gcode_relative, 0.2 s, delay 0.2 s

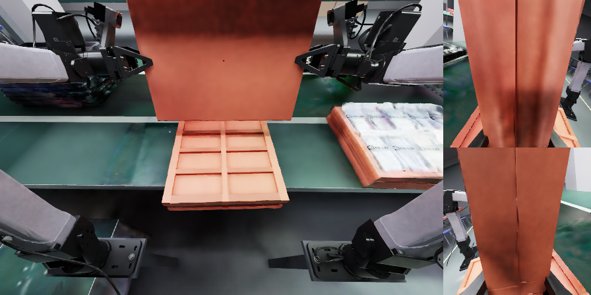R 413 -189 289, 12 99 2, 94 -11 -32, 47. L 411 198 285, 13 -99 -2, -93 -13 33, 48. Camera -15 2 463, 61 1 -79, 1 -100 -1

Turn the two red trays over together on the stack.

T1 G91 G1 X-2.0 Y0.0 Z-4.1 A-1.4 B-8.1 C0.1 S38.7
T2 G91 G1 X-1.2 Y0.0 Z-4.2 A1.4 B-8.0 C-0.3 S39.4
